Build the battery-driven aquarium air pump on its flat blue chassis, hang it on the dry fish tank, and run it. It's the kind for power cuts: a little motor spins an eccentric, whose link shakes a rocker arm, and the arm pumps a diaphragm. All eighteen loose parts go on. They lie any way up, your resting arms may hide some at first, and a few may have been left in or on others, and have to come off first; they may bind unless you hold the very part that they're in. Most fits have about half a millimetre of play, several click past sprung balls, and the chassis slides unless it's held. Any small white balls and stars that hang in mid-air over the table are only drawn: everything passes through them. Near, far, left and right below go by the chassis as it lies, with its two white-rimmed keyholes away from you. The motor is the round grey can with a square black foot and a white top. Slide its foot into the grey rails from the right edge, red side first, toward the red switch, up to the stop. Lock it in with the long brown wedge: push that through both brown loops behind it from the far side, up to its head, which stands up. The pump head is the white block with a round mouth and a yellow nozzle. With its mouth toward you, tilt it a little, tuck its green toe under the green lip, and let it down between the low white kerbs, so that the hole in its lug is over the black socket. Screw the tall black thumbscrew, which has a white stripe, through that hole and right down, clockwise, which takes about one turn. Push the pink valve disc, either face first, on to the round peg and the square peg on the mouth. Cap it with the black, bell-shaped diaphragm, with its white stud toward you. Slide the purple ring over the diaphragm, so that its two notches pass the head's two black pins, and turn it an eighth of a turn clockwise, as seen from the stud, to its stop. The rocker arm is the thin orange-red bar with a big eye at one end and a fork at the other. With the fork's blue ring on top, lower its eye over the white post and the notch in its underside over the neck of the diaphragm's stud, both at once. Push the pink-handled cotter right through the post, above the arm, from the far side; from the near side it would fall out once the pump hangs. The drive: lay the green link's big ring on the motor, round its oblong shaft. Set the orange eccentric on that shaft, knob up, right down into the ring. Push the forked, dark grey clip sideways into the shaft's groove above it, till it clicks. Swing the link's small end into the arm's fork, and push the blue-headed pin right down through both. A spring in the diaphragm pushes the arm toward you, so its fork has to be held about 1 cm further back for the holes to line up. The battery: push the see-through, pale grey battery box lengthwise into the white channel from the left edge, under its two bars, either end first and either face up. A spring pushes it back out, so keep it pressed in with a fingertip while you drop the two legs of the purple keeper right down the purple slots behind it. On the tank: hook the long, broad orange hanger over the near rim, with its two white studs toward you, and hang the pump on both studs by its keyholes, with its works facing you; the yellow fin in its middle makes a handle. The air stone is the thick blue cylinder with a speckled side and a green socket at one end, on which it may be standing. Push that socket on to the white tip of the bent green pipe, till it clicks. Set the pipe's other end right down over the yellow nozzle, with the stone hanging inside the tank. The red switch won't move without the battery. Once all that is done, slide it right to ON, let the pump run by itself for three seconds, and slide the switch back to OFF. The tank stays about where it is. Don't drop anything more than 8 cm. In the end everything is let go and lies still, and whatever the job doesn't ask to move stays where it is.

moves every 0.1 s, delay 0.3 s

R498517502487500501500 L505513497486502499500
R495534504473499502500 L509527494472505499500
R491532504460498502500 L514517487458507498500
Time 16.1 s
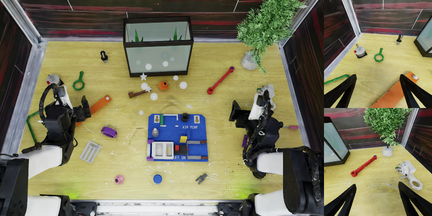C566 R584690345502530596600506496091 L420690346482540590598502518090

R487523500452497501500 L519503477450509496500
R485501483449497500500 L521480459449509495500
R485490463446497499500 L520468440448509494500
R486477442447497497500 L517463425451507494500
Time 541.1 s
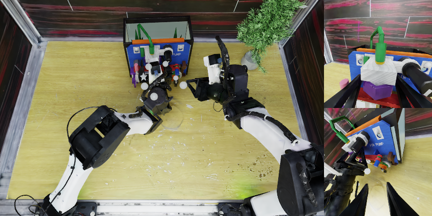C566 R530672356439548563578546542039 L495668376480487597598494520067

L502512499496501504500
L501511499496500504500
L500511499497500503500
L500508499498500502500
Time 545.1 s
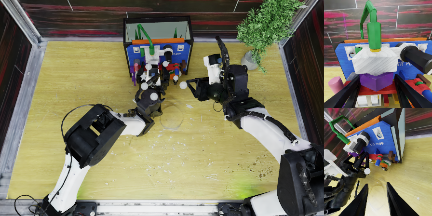C566 R530672356439548563578546542039 L496675377498491600600503502067

L496481500502500497500
L498486499
L500493499
hold
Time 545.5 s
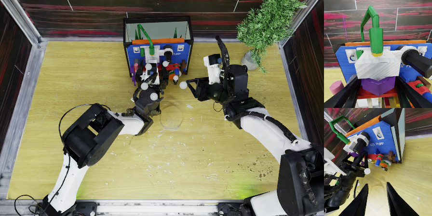C566 R530672356439548563578546542039 L495672377499490599600502501067

L501505500
L501504500
L500504500
L500503500
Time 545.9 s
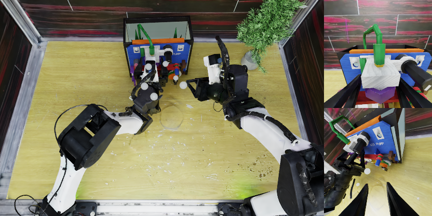C566 R530672356439548563578546542039 L495669377499488599600500501067

L500502500
L500502500
L500502500
L500502500
L500502500
L500502500
L500502500
L500502500
L500502500
hold
L500502500
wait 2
L500502500500500501489
L500502500500500501489
L500502500500500501493
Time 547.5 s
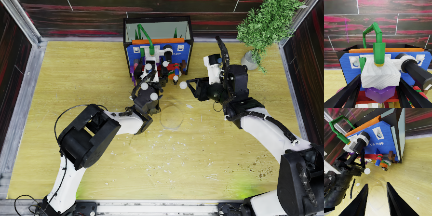C566 R530672356439548563578546542039 L495669377499489599600500501067

L499502500
L499502500
L499502500
L499502500500500500506
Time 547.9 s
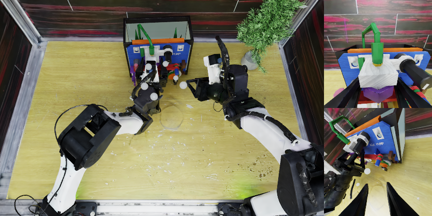C566 R530672356439548563578546542039 L496669377500489599600500500061

hold
L501501500500498500500
L502501499500497500500
L502501499500495500500
L500501500500493500500
L499501500500492500500
L499501500499492500500
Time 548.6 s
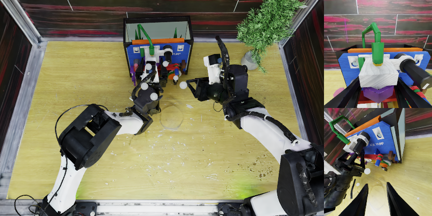C566 R530672356439548563578546542039 L496669377500488599600500500061

L499501500499492500500
L499501500499492500500
L500501500499493500500
L500501500499494500500
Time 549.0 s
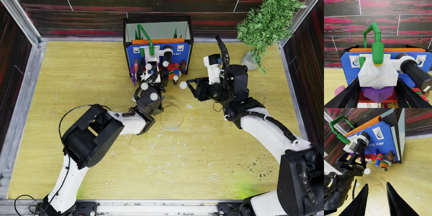C566 R530672356439548563578546542039 L496669377494487599600500506061

L499501500498495501500
L499501500498495501500
L499501500498495501500
L499501500498496501500
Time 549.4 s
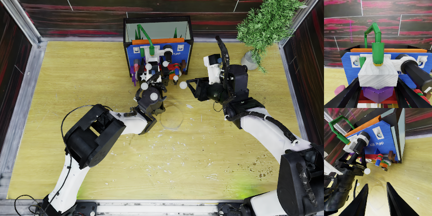C566 R530672356439548563578546542039 L496669377492487599600499508061

L499501499498497501500
hold
hold
hold
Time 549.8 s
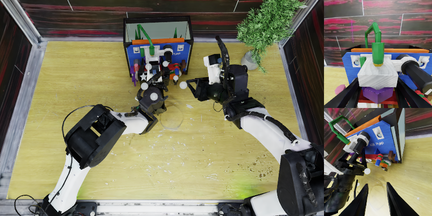C566 R530672356439548563578546542039 L496669377490487599599499510061

hold
hold
hold
L500500500501502500500
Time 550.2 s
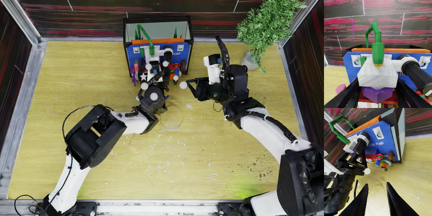C566 R530672356439548563578546542039 L496669377488488599599500512061

L499499501502503500500
L499500501502504500500
L498500501502504500500
L499500500502504500514
L500500500502504500508
L502498500502504499500
L504492502503505498500
L505492502503506497500
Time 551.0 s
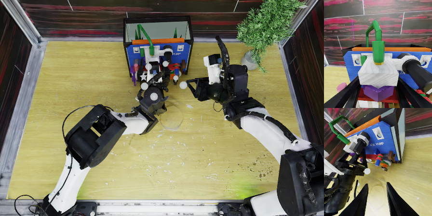C566 R530672356439548563578546542039 L495670377488489599599501513069

L504492502503505497500
L504492502503505497500
L502492502503504497500
L501493501503503497500
